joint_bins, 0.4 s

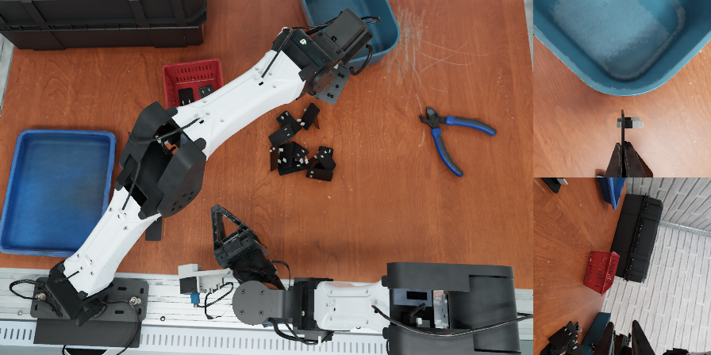R joints 89 104 32 54 55 -86, 143 73 116, 82 54 -18, 5 25 97, 16. L joints -46 142 128 -52 -11 -17, 421 -97 70, 41 -16 -90, -44 -90 -4, 2. Camera 8 4 855, 26 -1 -96, 4 -100 2

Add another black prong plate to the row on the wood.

128 128 128 128 128 128 44 128 128 128 129 128 128 0
